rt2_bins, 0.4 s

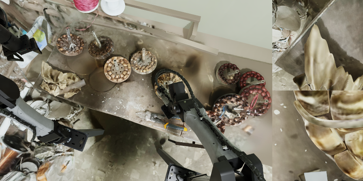R 289 -126 14, 9 12 -99, 78 -62 -1, 41. L 297 552 147, -1 -2 -100, 68 -74 0, 83. Camera 145 -1 762, 23 7 -97, 31 -95 1

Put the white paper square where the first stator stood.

0 126 130 143 128 127 128 255 128 128 128 128 128 128 25
